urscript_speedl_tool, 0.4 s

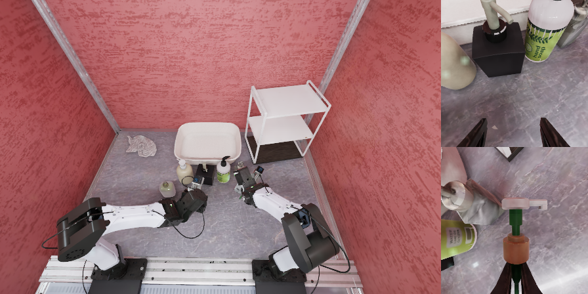R 117 830 435, 5 83 56, 84 26 -47, 10. L -96 805 389, 24 65 73, 95 0 -31, 57. Camera 898, 0 77 64, 100 0 0

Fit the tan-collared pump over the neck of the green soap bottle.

speedl(in_tool([-0.103, -0.071, -0.066, 0.44, 0.26, -0.45]), a=5) # right
rq_move(242) # right
speedl(in_tool([-0.008, -0.012, -0.099, -0.27, -0.48, 0.07]), a=5) # left
rq_move(98) # left
